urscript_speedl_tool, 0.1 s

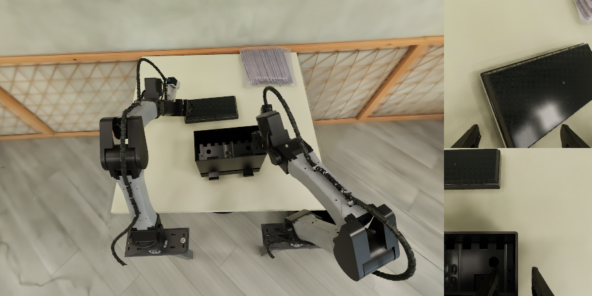R 123 710 413, -8 76 64, 99 3 10, 33. L -173 793 608, 46 71 53, 89 -36 -28, 78. Camera 859, -2 89 46, 100 2 0

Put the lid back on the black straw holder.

speedl(in_tool([0.046, -0.007, -0.074, -0.02, -0.06, -0.01]), a=5) # right
rq_move(162) # right
speedl(in_tool([0.000, 0.000, 0.000, 0.00, 0.00, 0.00]), a=5) # left
rq_move(42) # left
